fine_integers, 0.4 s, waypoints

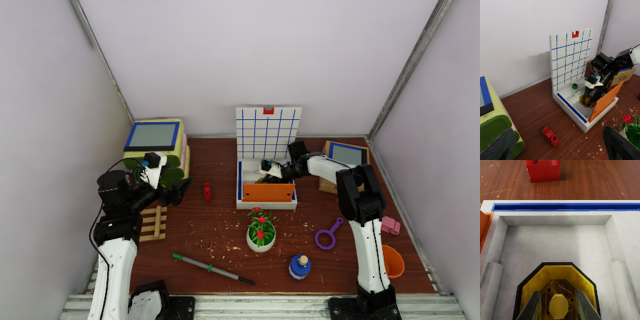R 442 -33 41, 0 76 -65, 100 -1 -1, 32. L 304 248 307, 79 -58 -21, -59 -81 0, 88. Camera -117 54 883, 63 2 -78, 1 -100 -1
44223,-3341,4108,-17112,-16964,-7856,3171,30382,24846,30726,20691,-6716,16743,8766

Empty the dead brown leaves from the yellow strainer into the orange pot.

44223,-3341,4108,-17109,-16939,-7856,335,30364,24823,30698,20687,-6717,16726,8860
